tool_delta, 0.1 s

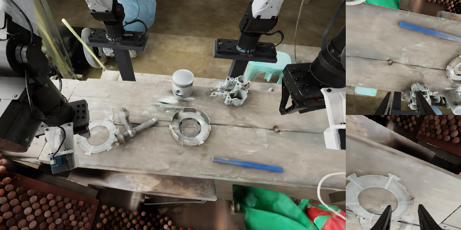R -231 407 205, -1 100 1, -96 0 -28, 39. L 237 293 207, 1 100 4, -100 1 -8, 35. Camera 430, 0 84 55, 100 0 0

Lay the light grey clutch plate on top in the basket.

R500502509500500500501 L500500500500500500501
